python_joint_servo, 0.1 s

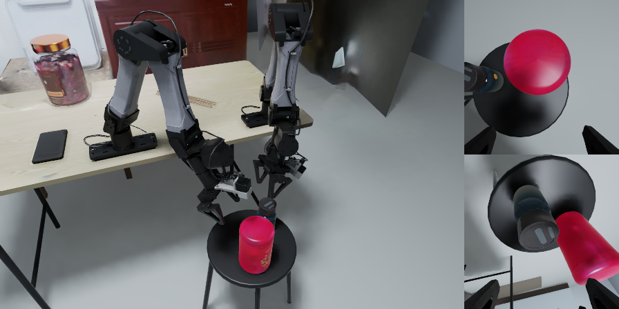R joints 162 110 19 20 14 -108, -215 -143 -103, -22 32 -92, -97 0 23, 92. L joints -139 118 37 23 0 -2, -274 7 -86, -39 -35 -85, -67 75 0, 92. Camera -816 203 565, 74 -28 -62, -35 -94 0
right.servo_j([2.825, 1.916, 0.325, 0.354, 0.247, -1.893])
right.gripper.move(0.092)
left.servo_j([-2.429, 2.056, 0.644, 0.401, -0.003, -0.027])
left.gripper.move(0.092)

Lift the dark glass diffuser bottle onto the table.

right.servo_j([2.831, 1.973, 0.368, 0.354, 0.233, -1.900])
